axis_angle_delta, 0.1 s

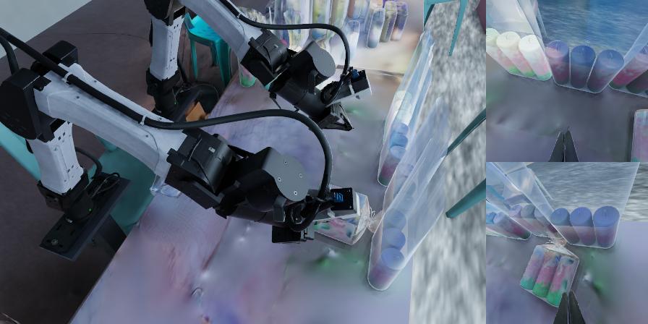R 538 -125 138, 67 41 -62, 25 -91 -33, 0. L 538 144 113, 75 19 -63, 24 -97 -1, 0. Camera 540 -419 606, -29 60 -75, 93 36 -8

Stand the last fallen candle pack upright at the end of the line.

right position: 0.8 0.0 -0.8; rotation: -0.82 -0.57 -0.06 2.0
left position: 1.5 -4.1 2.9; rotation: -0.32 -0.02 -0.95 15.2
